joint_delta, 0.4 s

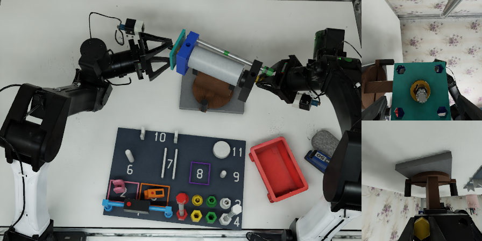R joints -6 107 78 -46 -42 115, 403 -235 123, 28 65 -71, -91 41 1, 17. L joints -17 131 71 61 57 -92, 464 7 154, 27 -96 3, -1 3 100, 90. Camera -23 -23 990, 34 0 -94, 1 -100 1

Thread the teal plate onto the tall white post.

R500500500500500500483 L493511511496494499501
